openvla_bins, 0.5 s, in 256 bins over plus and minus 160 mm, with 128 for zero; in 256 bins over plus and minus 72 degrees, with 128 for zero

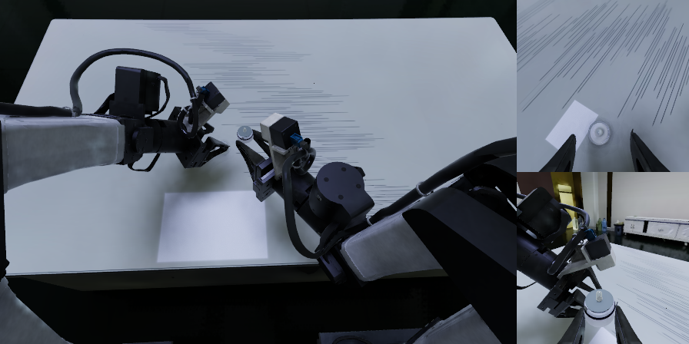R -16 -52 500, -66 -66 36, 75 -57 33, 26. L -87 -68 606, 62 -6 78, 56 74 -39, 50. Camera 561, 3 -47 -88

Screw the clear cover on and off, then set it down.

128 128 128 128 128 128 0 131 134 157 128 128 128 139
